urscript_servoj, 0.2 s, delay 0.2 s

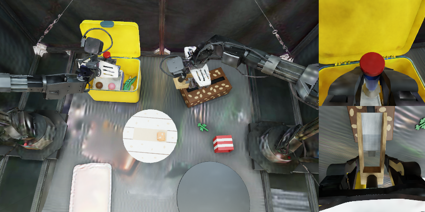R joints -35 5 9 11 66 -58, 210 -109 159, -4 24 -97, -94 -33 -4, 46. L joints 24 -9 44 -105 -44 69, 278 191 167, 80 -21 -56, -19 -98 8, 22. Camera -189 -24 871, 37 2 -93, 6 -100 0
servoj([-0.6161, 0.0792, 0.1532, 0.1884, 1.1439, -1.0210]) # right
rq_move(82) # right
servoj([0.4217, -0.1611, 0.7664, -1.8284, -0.7626, 1.2015]) # left
rq_move(172) # left

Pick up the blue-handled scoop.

servoj([-0.7350, 0.1294, 0.1928, 0.1166, 1.1656, -1.1871]) # right
rq_move(129) # right
servoj([0.4193, -0.1499, 0.7812, -1.8292, -0.7695, 1.2001]) # left
rq_move(229) # left
